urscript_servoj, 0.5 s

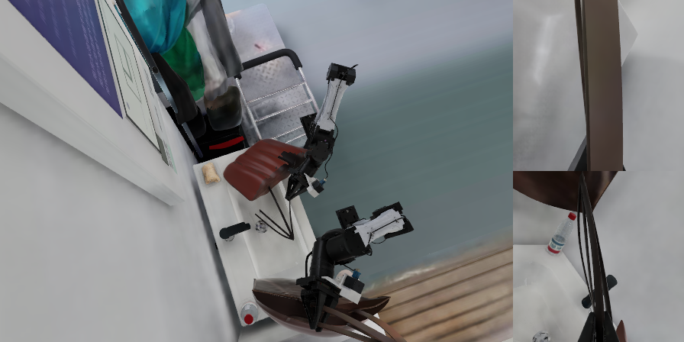R joints 55 61 37 16 19 -35, 257 44 285, 80 59 -12, 53 -60 60, 8. L joints 5 86 109 11 -49 -5, 349 384 649, 48 79 37, 62 -61 49, 15. Camera 431 208 1438, -8 -24 -97, -95 31 0
servoj([0.9539, 1.0615, 0.6407, 0.2872, 0.3262, -0.6155]) # right
rq_move(232) # right
servoj([0.0795, 1.5069, 1.9049, 0.1955, -0.8504, -0.0944]) # left
rq_move(214) # left

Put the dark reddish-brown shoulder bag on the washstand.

servoj([1.0950, 1.3089, 0.5670, 0.5308, 0.5494, -0.7580]) # right
rq_move(255) # right
rq_move(255) # left
